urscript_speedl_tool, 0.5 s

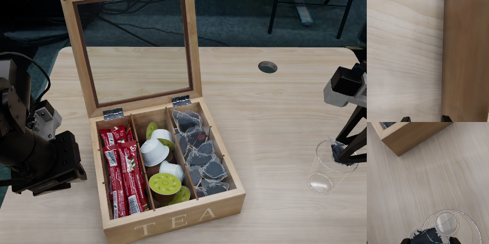R 259 414 313, -55 83 5, 26 12 96, 35. L -181 493 303, 26 94 24, 92 -31 25, 28. Camera 552, 1 75 66, 100 -1 0

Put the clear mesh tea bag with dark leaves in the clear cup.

speedl(in_tool([0.001, 0.000, 0.001, 0.00, 0.00, 0.00]), a=5) # right
rq_move(164) # right
speedl(in_tool([-0.001, 0.000, 0.000, 0.01, 0.00, 0.00]), a=5) # left
rq_move(180) # left
